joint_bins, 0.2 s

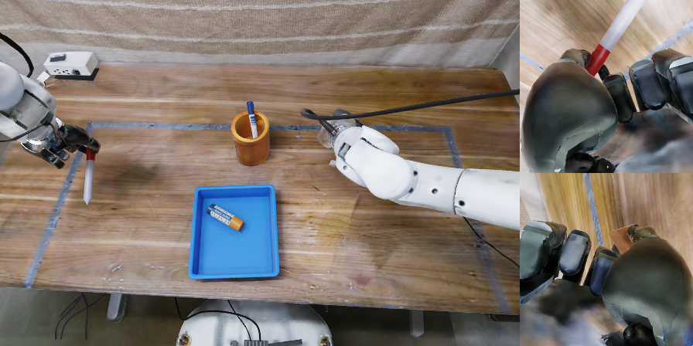R joints 45 -57 -121 -108 -39 -27 32, 624 -270 71, 19 -49 -85, -93 -38 1, 15, tips -6 -147 241, -8 -170 242, 5 -143 145, 30 -140 147, 46 -147 132. L joints -57 50 128 -86 -107 58 37, 599 334 127, 0 -37 -93, 18 91 -36, 17, tips -43 152 231, -43 178 230, -22 150 141, 1 149 140, 15 160 128. Camera 159 -76 769, 50 2 -87, 0 -100 -3

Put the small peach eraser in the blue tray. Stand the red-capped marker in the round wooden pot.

131 118 124 99 110 129 134 0 128 128 128 128 128 128 128 128 128 128 128 128 128 128 128 122 135 120 110 129 115 126 0 128 128 128 128 128 128 128 128 128 128 128 128 128 128 128
